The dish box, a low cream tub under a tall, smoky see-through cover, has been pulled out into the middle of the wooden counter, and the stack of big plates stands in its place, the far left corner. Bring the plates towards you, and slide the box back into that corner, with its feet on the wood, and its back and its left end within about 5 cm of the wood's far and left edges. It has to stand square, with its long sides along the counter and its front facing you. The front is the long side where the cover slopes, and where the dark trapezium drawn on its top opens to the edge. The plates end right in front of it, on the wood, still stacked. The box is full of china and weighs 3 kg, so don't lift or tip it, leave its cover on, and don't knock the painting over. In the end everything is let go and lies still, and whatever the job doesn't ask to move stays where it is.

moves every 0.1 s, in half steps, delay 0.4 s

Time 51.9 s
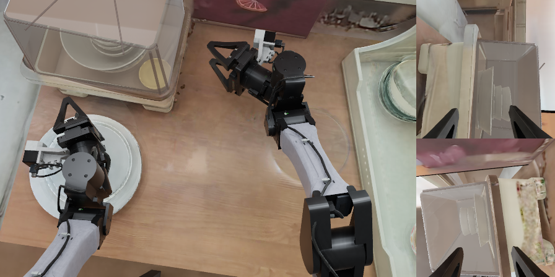C576 R502686340421512561505599487060 L429682310465515593496401514061

R504410472524484503500 L487448492519494494500
R502410472524484503500 L487448492519494494500
R504410472524484503500 L487448492519494494500
R504410472524484503500 L487448492519494494500
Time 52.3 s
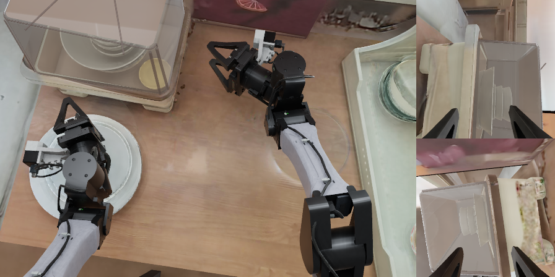C576 R502686340421512560505599487060 L429683310465515593496401515061

R504410472524484503500 L487452492517494495500
R504410472522484504500 L487464493513494496500
R502410472522484504500 L491478497510496497500
R502414474522486504500 L494486500508498498500
R501424475520486504500 L494488500506498498500
R501432477518488503500 L496488499506498498500
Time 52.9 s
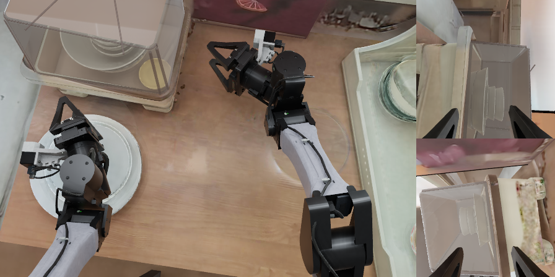C576 R502685340421512560506599487060 L428678309464511593494401509061

R501432477518488503500 L496488499506498498500
R502430479518488503500 L494488500506498498500
R500430479520488502500 L494488500506498498500
R500430479520488502500 L494486500506498498500
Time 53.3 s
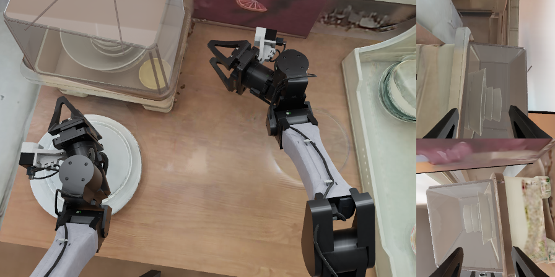C576 R503683340420511559505599489060 L428678308464511593494401509061

R500430479520488502500 L496486501506500498500
R502430479518488505500 L496488499
R502430479518488505500 L496488501
R500434481518488503500 L496488501
R501446483516490503500 L496488501
R500452485513490502500 L498488501
R500452485513492502500 L498488501
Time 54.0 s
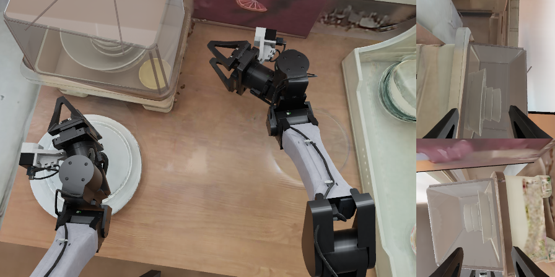C576 R503681339420510559505599490060 L428678308464511593494401509061

R500452485513492502500 L498488501
R500452485513492502500 L498488501
R500452485513492502500 L498488501
R500452485513492502500 L498488501
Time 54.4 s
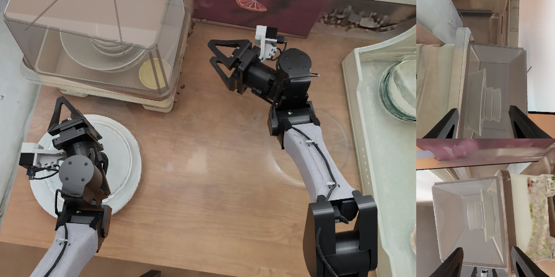C576 R503681339419510558505599491060 L428678308464511593493401509061

R500458487513492502500 L498488501
R501470491511494503500 L498490501
R501488497507498502500 L498492501
L498494501
L498496501
L498496501
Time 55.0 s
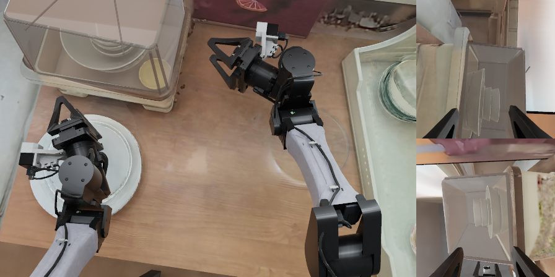C576 R503675337417506556504600496060 L428677308464509593493401507061

L498496501
L498496501
hold
hold
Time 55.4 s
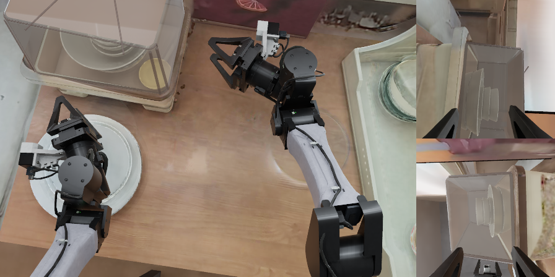C576 R503675337417506556504600496060 L428677308464509593493400507061

R500504500
R500506500
R500506500
R500506500
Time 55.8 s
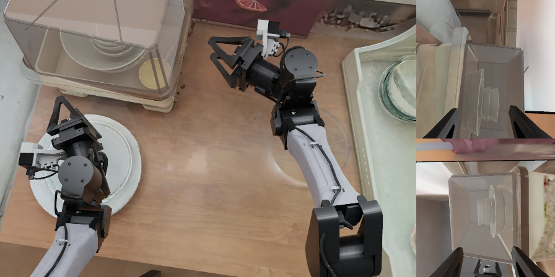C576 R503674337417504556504600498060 L428677308464509593493400507061

R498506501
R498504501
R500504500
R500504500
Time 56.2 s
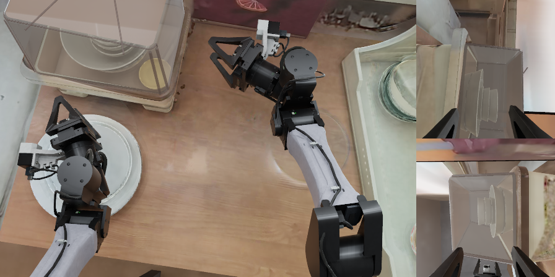C576 R503674337417504556504600498060 L427676308463509593493400507061

R498504501
R500504500
R500504500
R498504501
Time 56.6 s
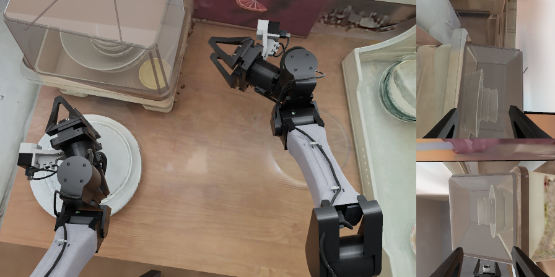C576 R503674337417504556504600498060 L427676308463509593493400507061

R498504501
R500504500
R498504501
R498504501
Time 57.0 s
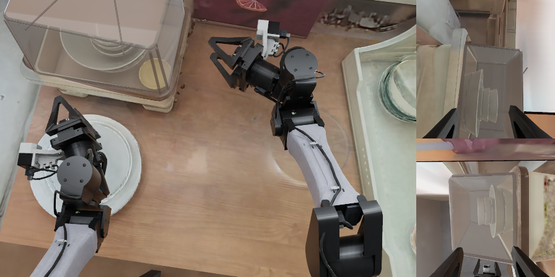C576 R503674337417504556504600498060 L427676308463509593493400507061

R500504500
R500504500
R500504500
R498504501
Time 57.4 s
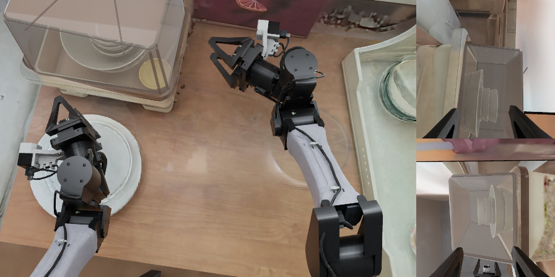C576 R503674337417504556504600498060 L427676308463509593493400507061

done
